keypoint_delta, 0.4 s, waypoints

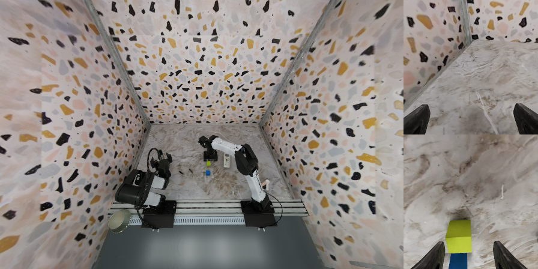R 67 831 447, 2 100 -3, 100 -2 -1, 56. L -306 760 449, -47 21 86, 88 13 45, 94. Camera 877, 0 75 66, 100 0 0

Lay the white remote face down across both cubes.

R592457511484498513510500493 L500500500
